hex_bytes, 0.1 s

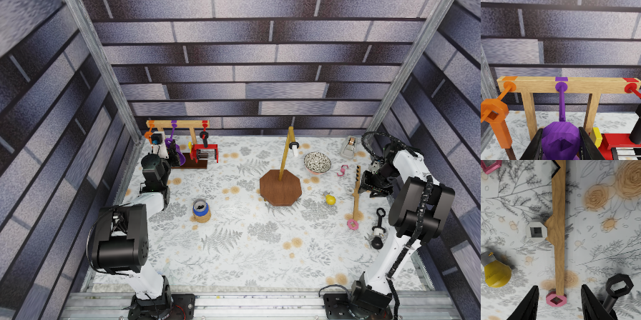R 486 815 492, -12 99 5, 93 13 -34, 44. L -268 664 617, 0 2 100, 100 -1 0, 34. Camera 893, 0 78 63, 100 0 0

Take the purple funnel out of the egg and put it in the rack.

8008008008008008008748027FC80F800800800FFF
